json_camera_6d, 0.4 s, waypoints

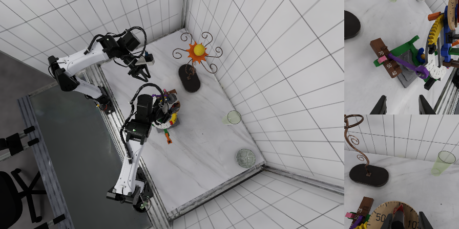R 14 -42 686, 74 -35 57, 54 81 -21, 31. L -136 -199 782, 62 61 50, -23 75 -62, 39. Camera 976, 0 -17 -98
{"right": {"position": [0.014, -0.042, 0.686], "rotation": [0.393, -0.469, -0.791, 0.543, 0.812, -0.212], "gripper": 0.031}, "left": {"position": [-0.136, -0.199, 0.782], "rotation": [0.752, -0.264, -0.604, -0.234, 0.750, -0.619], "gripper": 0.039}}

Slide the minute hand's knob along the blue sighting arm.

{"right": {"position": [0.005, -0.049, 0.681], "rotation": [0.380, -0.463, -0.801, 0.558, 0.805, -0.200], "gripper": 0.031}, "left": {"position": [-0.136, -0.199, 0.782], "rotation": [0.752, -0.264, -0.604, -0.234, 0.750, -0.619], "gripper": 0.039}}
